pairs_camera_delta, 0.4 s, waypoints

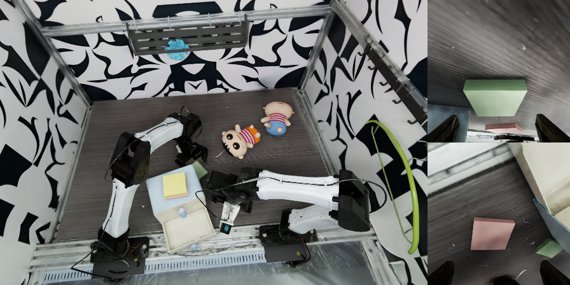R 55 209 830, -12 38 92, -95 -30 0, 87. L -72 103 984, 30 76 58, 75 -56 34, 78. Camera 909, -2 -55 -83

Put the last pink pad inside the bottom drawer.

R: position x=-5 y=+2 z=+47 rotation rx=-14.8 ry=+9.7 rz=+7.1 grip=+1 | L: grip=-1
